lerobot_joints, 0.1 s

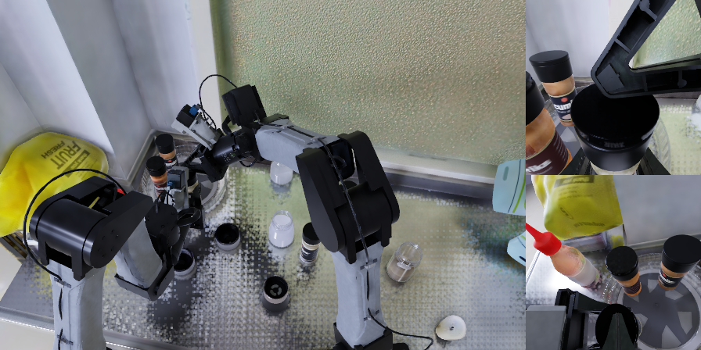R joints 22 113 79 -18 -47 -25, 396 62 138, 12 84 -53, 92 -30 -26, 0. L joints -29 119 25 84 -15 -3, 391 65 69, 96 -23 -17, -24 -97 0, 37. Camera -139 -46 805, 60 -6 -80, -10 -100 0
{"right_j1.pos": 22.0, "right_j2.pos": 112.6, "right_j3.pos": 79.1, "right_j4.pos": -18.1, "right_j5.pos": -47.1, "right_j6.pos": -24.6, "right_grip.pos": 0, "left_j1.pos": -28.6, "left_j2.pos": 118.6, "left_j3.pos": 24.6, "left_j4.pos": 83.9, "left_j5.pos": -14.8, "left_j6.pos": -2.5, "left_grip.pos": 41}

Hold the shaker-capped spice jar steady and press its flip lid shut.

{"right_j1.pos": 22.0, "right_j2.pos": 112.4, "right_j3.pos": 78.2, "right_j4.pos": -19.4, "right_j5.pos": -46.2, "right_j6.pos": -24.6, "right_grip.pos": 0, "left_j1.pos": -28.6, "left_j2.pos": 118.6, "left_j3.pos": 24.6, "left_j4.pos": 83.9, "left_j5.pos": -14.8, "left_j6.pos": -2.5, "left_grip.pos": 0}
